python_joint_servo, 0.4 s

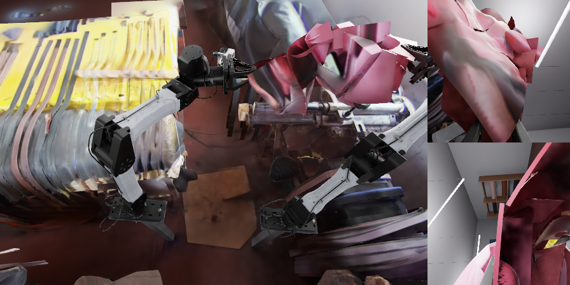R joints -52 116 139 -41 -88 75, 390 -516 477, 81 58 -1, -5 5 -100, 8. L joints -34 99 87 16 48 -93, 341 -95 402, 13 -99 5, -1 5 100, 32. Camera -194 -11 890, 50 3 -86, 7 -100 1
right.servo_j([-0.905, 2.032, 2.418, -0.711, -1.535, 1.310])
right.gripper.move(0.008)
left.servo_j([-0.594, 1.723, 1.516, 0.278, 0.844, -1.630])
left.gripper.move(0.032)

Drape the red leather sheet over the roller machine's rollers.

right.servo_j([-0.919, 2.029, 2.431, -0.718, -1.438, 1.322])
right.gripper.move(0.000)
left.servo_j([-0.589, 1.727, 1.514, 0.281, 0.841, -1.639])
left.gripper.move(0.000)
